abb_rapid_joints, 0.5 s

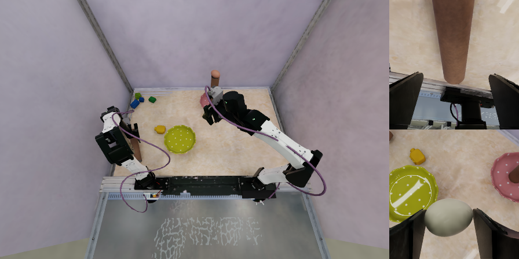R joints 46 76 83 -33 2 0, 280 -21 342, 63 64 -44, 71 -70 0, 58. L joints 30 99 73 -65 0 10, 233 446 96, -1 -1 -100, 34 -94 1, 86. Camera -167 25 965, 49 3 -87, 1 -100 -3
T_ROB_R: MoveAbsJ [46.5,75.9,83.3,-32.7,1.6,-0.4], vmax, fine, tool0;
T_ROB_R: g_MoveTo 58.5;
T_ROB_L: MoveAbsJ [29.9,99.0,73.4,-64.8,0.0,9.7], vmax, fine, tool0;
T_ROB_L: g_MoveTo 85.9;

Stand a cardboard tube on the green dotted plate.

T_ROB_R: g_MoveTo 51.7;
T_ROB_L: MoveAbsJ [31.0,99.8,66.3,-57.2,-0.1,9.8], vmax, fine, tool0;
